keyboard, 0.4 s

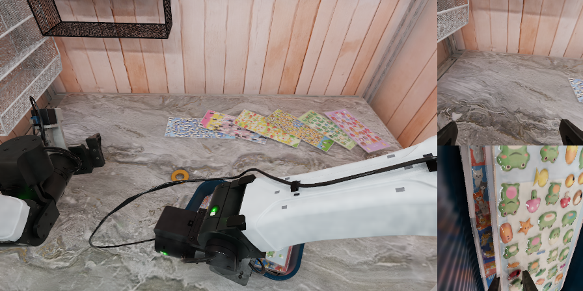R 63 484 219, 21 88 44, 34 -48 81, 18. L -309 408 422, -11 19 98, 99 -6 12, 91. Camera 534, 2 70 71, 100 -4 0

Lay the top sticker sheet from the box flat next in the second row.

R> a2 r9 s5 i5 l2 x18
